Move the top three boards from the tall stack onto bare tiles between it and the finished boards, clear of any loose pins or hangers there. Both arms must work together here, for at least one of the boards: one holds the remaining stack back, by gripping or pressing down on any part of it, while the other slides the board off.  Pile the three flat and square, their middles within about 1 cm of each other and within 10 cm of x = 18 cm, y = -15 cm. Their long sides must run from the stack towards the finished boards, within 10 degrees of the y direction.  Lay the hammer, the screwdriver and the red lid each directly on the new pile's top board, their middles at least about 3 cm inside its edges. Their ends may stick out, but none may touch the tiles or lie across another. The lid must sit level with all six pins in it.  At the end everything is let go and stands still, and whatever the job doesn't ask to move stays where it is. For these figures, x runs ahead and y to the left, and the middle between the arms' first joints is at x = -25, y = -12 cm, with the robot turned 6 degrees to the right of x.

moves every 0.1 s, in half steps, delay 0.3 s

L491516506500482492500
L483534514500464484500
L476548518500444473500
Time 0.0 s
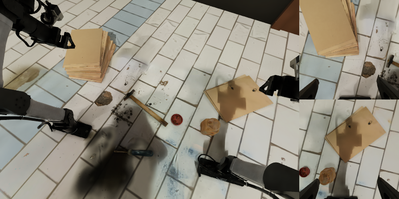C562 R612604314512589544596500473092 L408603372512589545597499475092

L469546516500432467500
L466544514501424463500
L467546516501422461500
L469548518501422461500
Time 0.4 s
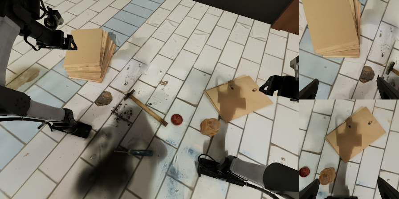C562 R612604314512589544596500473092 L405611375511589545599492491092

L469548518503420460500
L469548518503420460500
L467546516503418460500
L465546517501418461500
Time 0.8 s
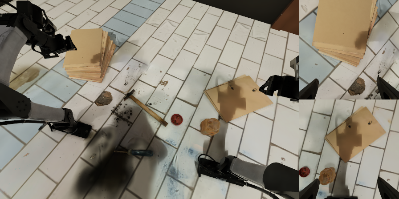C562 R612604314512589544596500473092 L399623380507587548591475533092

L463548519501418461500
L462554522501418461500
L460562522497418462500
L460566520494416460500
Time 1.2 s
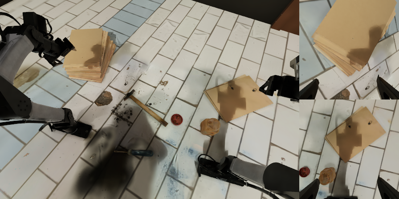C562 R612604314512589544596500473092 L395631383504586551570461560092

L460564522497416462500
L462574522497420464500
L462588522498424466500
L471596515496444474500
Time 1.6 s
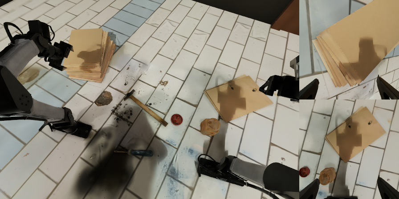C562 R612604314512589544596500473092 L389641387500586551534452581092

L480598509496462483500
L488572501498478490500
L489550497497486495500
L490528492500490498500
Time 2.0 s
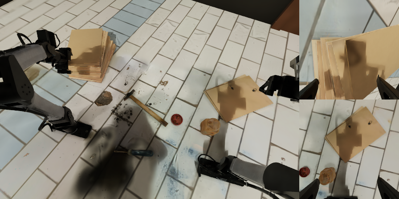C562 R612604314512589544596500473092 L384656391497587550499450587092

L491522490502492500500
L492524483498494500500
L493526479496494499500
L493524479494494499500
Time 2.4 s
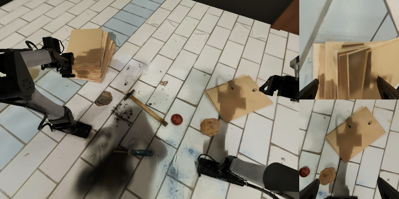C562 R612604314512589544596500473092 L384664391496587550493450586092

L492524477492494500500
L492524477491494498500
L493522479491494498500
L493522479491494498500
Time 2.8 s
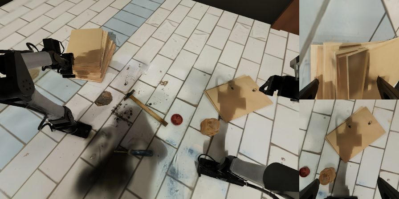C562 R612604314512589544596500473092 L384664392496585552493448585092

L493522479491494498500
L493522479491494498500
L493520481492494500500
L497500488492494500500
L501480496492494500500
L502480483494494499500
L500484475
L500486467
L503490460
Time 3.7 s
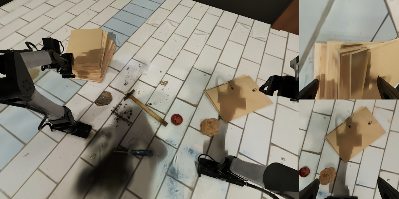C562 R612604314512589544596500473092 L384664390496587549491451587092

L503490462
L503492462
L501492461
L501492461
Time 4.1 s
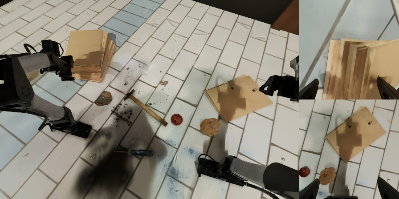C562 R612604314512589544596500473092 L385663384496588548490452587092

L501492461
L501494461
L500484473
L498466490507502502500
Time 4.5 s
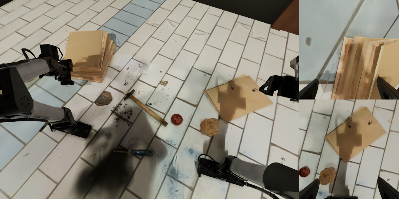C562 R612604314512589544596500473092 L386663376496588548490452587092

L494458518515500504490
L492456537526498506490
L491460558537494508480
L492470562541492509484
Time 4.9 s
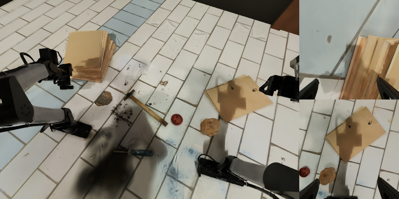C562 R612604314512589544596500473092 L387664371496589545489455589090

L493488555537490508479
L496498552534490504486
L499508537523490503489
L499512523515492501495
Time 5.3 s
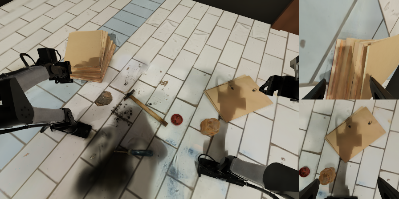C562 R612604314512589544596500473092 L384660379491578562489438577064

L501502514508496500500
L501494512
L502490510
L502490510
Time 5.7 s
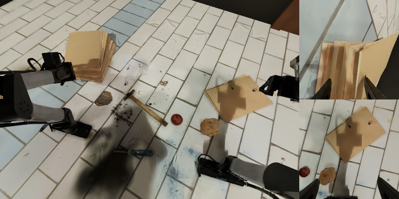C562 R612604314512589544596500473092 L384662385487570570487428568051

L504490509
L504490509
L504490507
L501492506
L499494506
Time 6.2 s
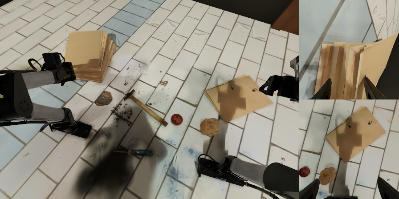C562 R612604314512589544596500473092 L384662385486569571486428568051

L501494506
L501494504
L501494504
L499494502
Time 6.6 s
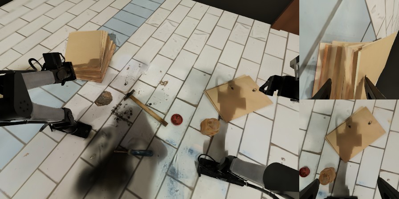C562 R612604314512589544596500473092 L384662386486568572486427567051

L499494502
L499494504
L499496504
L499496502
L499496502
L499496504
L499496502
L499496502
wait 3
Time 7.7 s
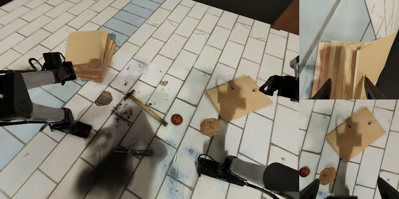C562 R612604314512589544596500473092 L384661386486568572487427567051

hold
L497498505
L493496512500504500500
L493500512
L494506508
L497506503498506500460
L499504502499506502460
L500504500499506502470
L502516491496504499484
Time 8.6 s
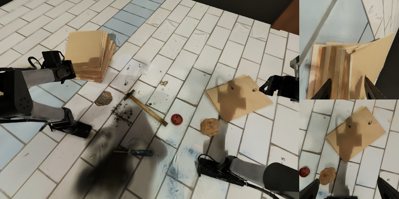C562 R612604314512589544596500473092 L383661388486568572486426566040

L504518491494504499485
L503518489494504499485
L504500485498504499490
L505484478502502500490
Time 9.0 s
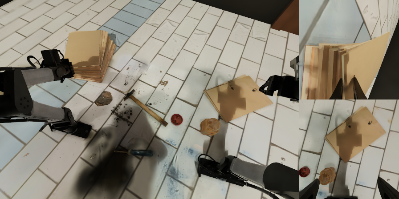C562 R612604314512589544596500473092 L383659389486566574488425565015

L506460482513502501490
L505444486521502503490
L504444491525502502490
L502444493528500504488
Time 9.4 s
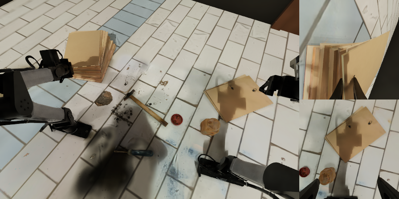C562 R612604314512589544596500473092 L383656389486565575489424564014

L501446498528500504490
L502446500528500504491
L500450502528500504492
L500454502528500504493
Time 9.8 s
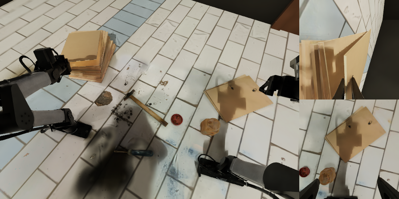C562 R612604314512589544596500473092 L383645389486552584491415551009

L502444491528498504494
L504434481525498502495
L509434479523502503500
L517442486521506501500
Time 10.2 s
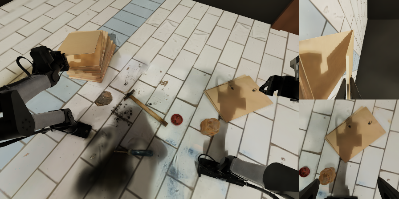C562 R612604314512589544596500473092 L383635391485536592494407535004

L560462502514526499497
L602476514510546498497
L646482526508566498497
L671482533506578501497
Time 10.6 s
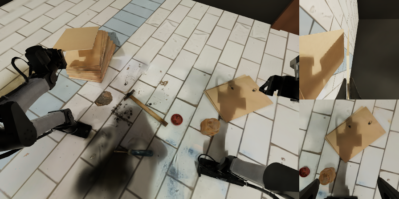C562 R612604314512589544596500473092 L384627389486528595496404527003

L681476534508582500497
L684464536512584499497
L685462533512586499497
L684470529510586500497
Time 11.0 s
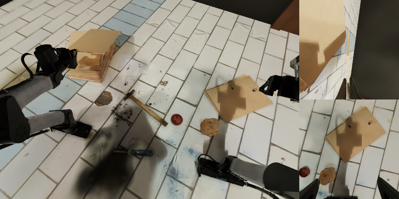C562 R612604314512589544596500473092 L404630393516530594503405530004

L685474525511588502497
L685476523511588502497
L684480521511590502497
L683486517509590502497
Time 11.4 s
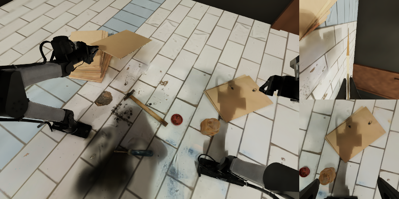C562 R612604314512589544596500473092 L436631402559531575515405527004

L680490514509590504497
L677490510511590503497
L676488511515590501497
L674488511516590498497
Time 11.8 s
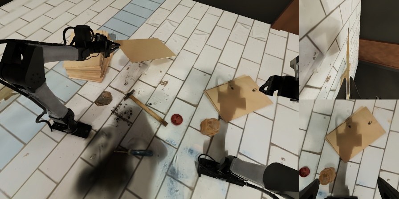C562 R612604314512589544596500473092 L461635408582535546527406523004

L637496504519574493497
L603504500524558488497
L556494493521536487497
L531482492519522487497
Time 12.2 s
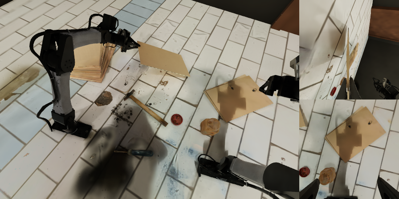C562 R612604314512589544596500473092 L489640413591542505540410516003

L518474488512514489497
L516472490508510490497
L514476488504508493497
L514478490504508493497
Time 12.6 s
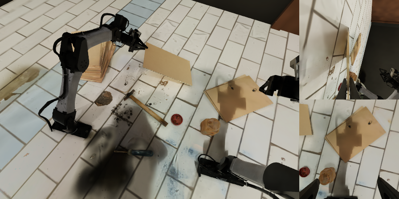C562 R612604314512589544596500473092 L497644414591540492540408504003

L514482490502506493497
L510488491501506496497
L507496494
hold
